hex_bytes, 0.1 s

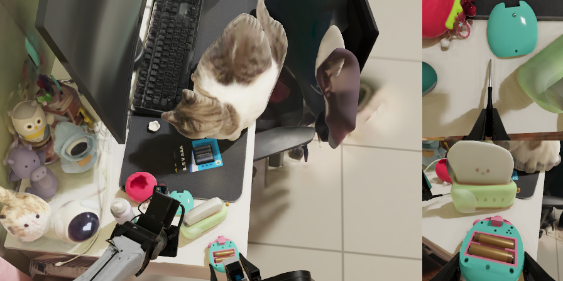R 36 1206 272, -34 30 89, 94 -1 35, 69. L -115 1184 327, 7 95 31, 99 -3 -12, 9. Camera 1219, 0 90 44, 100 0 0

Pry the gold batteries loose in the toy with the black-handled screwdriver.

80080080080080080055C7EB7FC8277FB7BD7FBEDF
